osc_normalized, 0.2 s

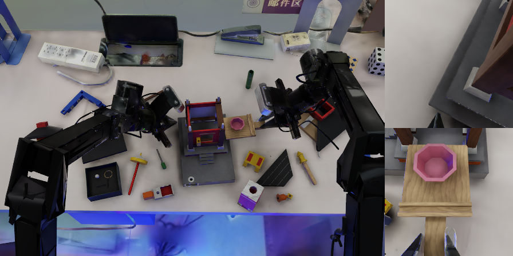R 453 -177 67, -10 65 -75, 99 13 -2, 17. L 482 58 21, 34 -62 -70, -87 -49 0, 0. Camera 0 -2 862, 48 1 -88, -1 -100 -1

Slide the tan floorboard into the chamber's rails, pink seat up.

[-0.003, 0.005, 0.109, 0.000, 0.001, 0.001, 0.96, -0.083, 0.094, 0.057, -0.007, 0.014, -0.010, 1.00]
